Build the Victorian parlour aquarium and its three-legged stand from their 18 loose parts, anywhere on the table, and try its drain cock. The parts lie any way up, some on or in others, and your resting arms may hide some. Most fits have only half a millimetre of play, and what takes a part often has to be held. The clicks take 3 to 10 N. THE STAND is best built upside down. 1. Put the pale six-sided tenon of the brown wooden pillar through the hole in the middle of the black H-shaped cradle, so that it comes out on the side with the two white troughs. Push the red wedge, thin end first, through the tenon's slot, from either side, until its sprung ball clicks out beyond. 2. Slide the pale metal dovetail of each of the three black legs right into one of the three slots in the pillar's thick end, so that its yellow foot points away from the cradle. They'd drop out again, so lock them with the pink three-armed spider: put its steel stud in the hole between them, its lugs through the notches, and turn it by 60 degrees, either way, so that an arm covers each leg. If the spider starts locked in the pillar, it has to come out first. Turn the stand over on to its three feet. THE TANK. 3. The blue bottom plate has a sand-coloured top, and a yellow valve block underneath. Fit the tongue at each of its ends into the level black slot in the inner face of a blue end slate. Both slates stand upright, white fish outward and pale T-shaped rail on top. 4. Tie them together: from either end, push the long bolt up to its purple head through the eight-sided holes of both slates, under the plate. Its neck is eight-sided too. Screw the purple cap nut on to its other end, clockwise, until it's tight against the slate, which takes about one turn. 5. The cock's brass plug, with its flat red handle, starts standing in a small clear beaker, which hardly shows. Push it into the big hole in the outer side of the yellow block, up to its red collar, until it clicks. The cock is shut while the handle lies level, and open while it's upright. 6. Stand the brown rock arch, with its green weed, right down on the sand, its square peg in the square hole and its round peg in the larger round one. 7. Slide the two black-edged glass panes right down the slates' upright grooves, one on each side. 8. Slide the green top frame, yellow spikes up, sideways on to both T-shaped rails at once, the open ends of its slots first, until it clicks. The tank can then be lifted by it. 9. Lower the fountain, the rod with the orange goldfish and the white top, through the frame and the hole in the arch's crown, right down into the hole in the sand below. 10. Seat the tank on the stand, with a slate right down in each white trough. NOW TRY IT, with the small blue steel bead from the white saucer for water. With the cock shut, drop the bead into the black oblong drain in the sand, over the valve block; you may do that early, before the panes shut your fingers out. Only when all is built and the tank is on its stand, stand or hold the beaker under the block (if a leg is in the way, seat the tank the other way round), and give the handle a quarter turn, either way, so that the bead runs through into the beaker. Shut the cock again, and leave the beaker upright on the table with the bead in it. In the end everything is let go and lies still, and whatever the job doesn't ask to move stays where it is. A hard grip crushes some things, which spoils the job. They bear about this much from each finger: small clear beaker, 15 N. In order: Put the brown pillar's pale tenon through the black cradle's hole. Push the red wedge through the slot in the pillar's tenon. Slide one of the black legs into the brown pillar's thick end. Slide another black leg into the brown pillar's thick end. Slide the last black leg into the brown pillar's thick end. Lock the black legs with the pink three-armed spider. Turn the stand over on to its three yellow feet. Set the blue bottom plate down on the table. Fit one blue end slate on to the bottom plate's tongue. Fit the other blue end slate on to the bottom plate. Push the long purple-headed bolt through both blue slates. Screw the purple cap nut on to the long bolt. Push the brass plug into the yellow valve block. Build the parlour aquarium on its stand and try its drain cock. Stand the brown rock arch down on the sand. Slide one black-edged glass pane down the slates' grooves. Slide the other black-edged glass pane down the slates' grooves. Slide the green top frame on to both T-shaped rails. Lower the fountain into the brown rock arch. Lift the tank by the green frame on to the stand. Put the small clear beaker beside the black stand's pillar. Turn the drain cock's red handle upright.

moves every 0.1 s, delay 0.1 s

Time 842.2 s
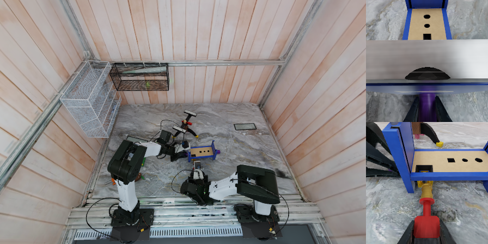C551 R519713338494547588600498508030 L505712361579562507509500400020

R498499499
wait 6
R499499499
R498498499499500501490
R498498499
R499498500
R498498500
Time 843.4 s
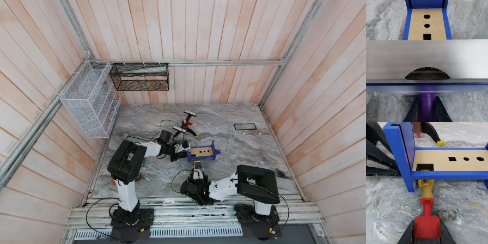C551 R519713338493548588600498509030 L505712361579562507509500400020

R498497500
R498497500
R498497500
R499497500
R499497500
R499497500
R499497500
R499497500
R498497500
R499497500
R499497500
R499498500
R499498500
R499498500
R499498500
R499498500
R499498500
R499498500
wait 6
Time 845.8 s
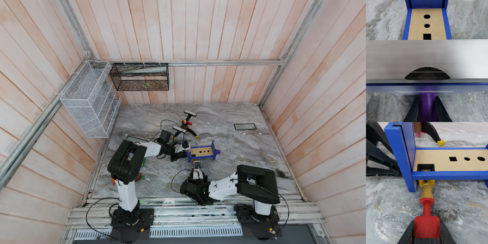C551 R518713338493548587600499508030 L505712361578562507509500400020

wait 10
R500500502
R500500504
R499500505
R499499507501500501490
R499499509
R499499509
R500501509
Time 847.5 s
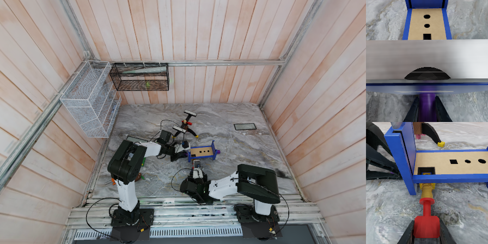C551 R518712340493548588600500508030 L505712361578562507509500400020

R500501509
R500501508
R500500506
R500500504
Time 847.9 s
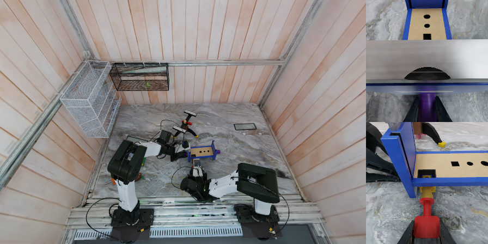C551 R518712341492549587600500509030 L505712361578562507509500400020

R500500504
R500500504
R500500504
R500500504
R500500504
R500500504
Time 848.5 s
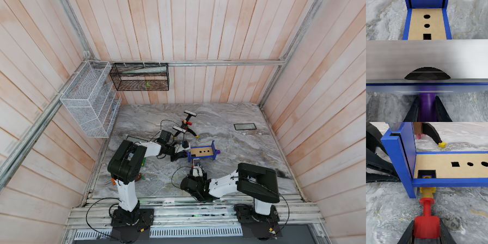C551 R518712341492549587600499509030 L505712361578562507509500400020

R500500503
hold
hold
hold
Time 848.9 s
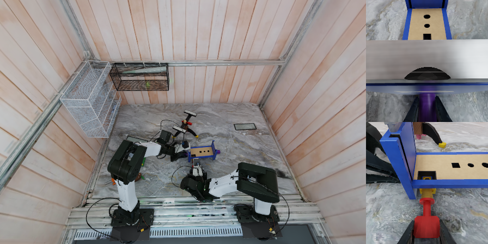C551 R518712342492549587600499509030 L505712361578562507509500400020

R500500505
R500500508
R500500507
R500500507
R500500508
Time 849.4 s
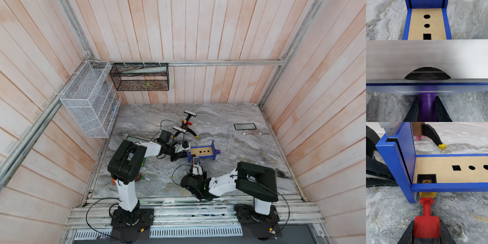C551 R517712343492548587600500509030 L505712361578562507509500400020

R500500508
R499500509
R499500509
R499500510
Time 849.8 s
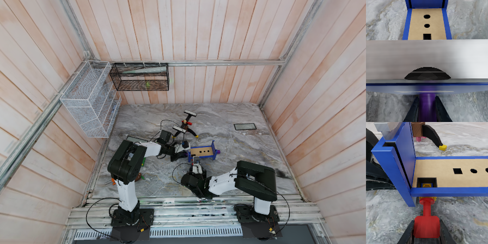C551 R517712345492548587600499509030 L505712361578562507509500400020

R499500508
R499500507
R500500506
R500500506
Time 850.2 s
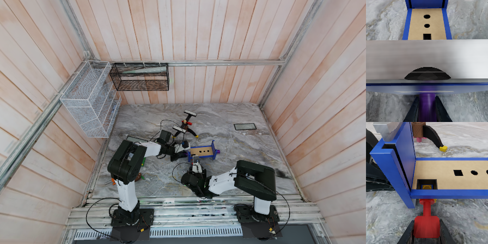C551 R517712346492548587599499510030 L505712361578562508509501400020

R500500506
R500500505
R500500505
R500500505
R500500505
R500500505
R499500505
R499500504
R500500503
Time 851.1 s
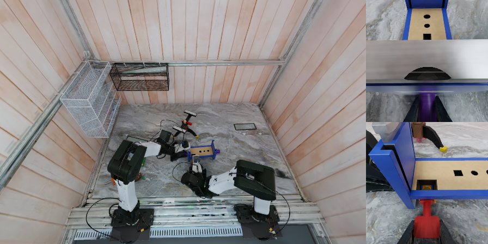C551 R517712346492548588600499510030 L505712361578562508510501400020

R500500503 L501500498
R500500503 L501500498
R500500503 L500500498
R500500503 L500500498
R500500503 L501500498
R500500503 L501500498
R500500503 L501500498
R500500502 L501500498
R500500502 L501500497
R500500502 L501500497
R501500499 L500501500501502501490
R501500496501500498490 L500502503502503502490
R502500495501500497490 L500502504503504502490
R502500495501500497490 L500502504502504501490
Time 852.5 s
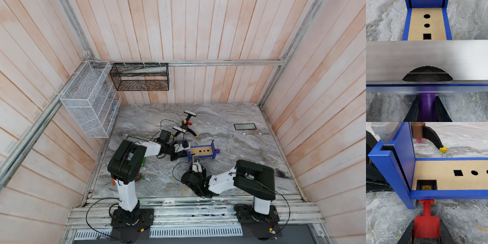C551 R517712347492547588600499509030 L505711362578562508509502400020

R502500495501499497490 L500502503502503501490
R502500495501499497490 L500502502502502500490
R502500495501499497490 L500502502
R502500495 L500502502
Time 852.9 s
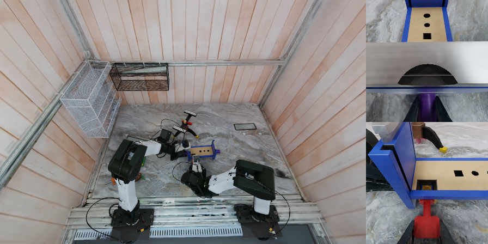C551 R517712347492547588600499509030 L505711362578563507507502400020

R502500495 L500502502
R502500495 L500502502
R502500495 L500502502
R502500495 L500502502
R502500495 L500502502
R503500497 L500502502
R503500497 L500502502
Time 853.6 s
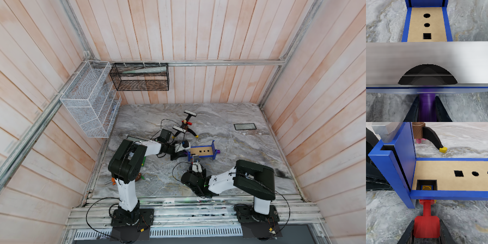C551 R517712347492547588600499509030 L505711362578562507507503400020

R503500497 L499502502
R503500497 L499502502
R503500497 L500502502
R503500497 L500502502
R503500497 L499503502
R503500497 L499503502
R503500497 L499503502
R503500498 L499502502
R503500498 L499503502
R503500499 L500502502
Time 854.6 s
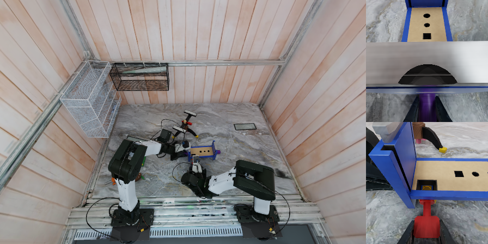C551 R517712346492547588600499509030 L506711362578562506506503400020

R502500499 L500503502
R502500499 L499503503
R502500499 L499503503
R502500499 L499503503
R502500499 L499502503
R502500499 L499503503
R502500499 L499502503
R502500499 L499503503
R502500499 L499502503
R501500501499500500490 L499502502500498500490
R501500502499500501490 L499501501499497500490
R501500502 L499501501499497500490
R501500502 L499501502499497499490
R501500502 L499501502499497499490
